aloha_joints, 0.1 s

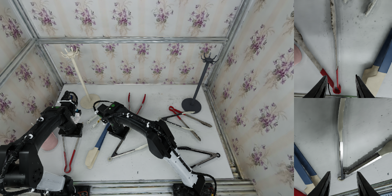R joints 54 137 128 -82 -1 82, 262 70 87, -2 -1 -100, -45 -89 1, 42. L joints -1 85 62 -63 -3 2, 263 306 108, 8 5 -100, -5 -100 -5, 47. Camera -136 -58 891, 65 -2 -76, -2 -100 2
[-0.015, 1.475, 1.082, -1.095, -0.047, 0.035, 0.50, 0.949, 2.385, 2.227, -1.435, -0.019, 1.426, 0.45]

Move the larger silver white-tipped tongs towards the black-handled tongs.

[-0.047, 1.549, 1.197, -1.175, -0.034, 0.089, 0.51, 0.947, 2.383, 2.226, -1.431, -0.021, 1.431, 0.46]
